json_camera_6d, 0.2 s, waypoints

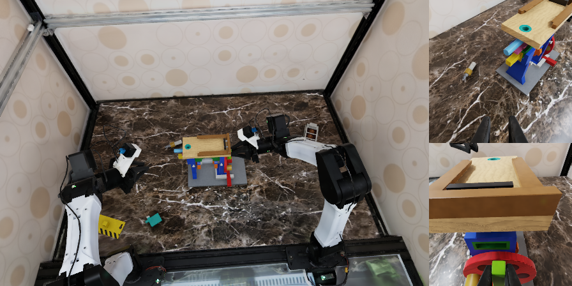R 65 32 923, -96 20 18, -6 -81 58, 11. L -232 78 814, 60 -24 77, 72 58 -38, 20. Camera 927, 0 -54 -84
{"right": {"position": [0.065, 0.032, 0.923], "rotation": [-0.263, -0.549, -0.794, -0.063, -0.811, 0.582], "gripper": 0.011}, "left": {"position": [-0.232, 0.078, 0.814], "rotation": [0.352, -0.781, -0.516, 0.720, 0.578, -0.384], "gripper": 0.020}}

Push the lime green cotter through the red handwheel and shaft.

{"right": {"position": [0.065, 0.037, 0.930], "rotation": [-0.266, -0.546, -0.794, -0.061, -0.813, 0.579], "gripper": 0.000}, "left": {"position": [-0.232, 0.078, 0.814], "rotation": [0.352, -0.781, -0.516, 0.720, 0.578, -0.384], "gripper": 0.020}}
